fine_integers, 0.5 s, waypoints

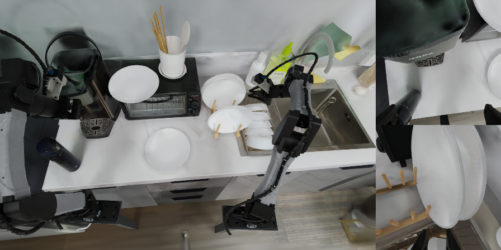R 510 -336 160, 36 73 -58, 93 -30 19, 22. L 268 348 312, 47 -2 -88, 0 -100 2, 93. Camera -95 -47 863, 51 0 -86, 3 -100 3
50955,-33569,16032,-19429,-15625,-11614,2171,26841,34764,31243,30273,133,7554,9320

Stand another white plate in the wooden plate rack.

45037,-31255,25349,-20262,-12855,-11551,2200,26842,34763,31251,30271,132,7557,9320
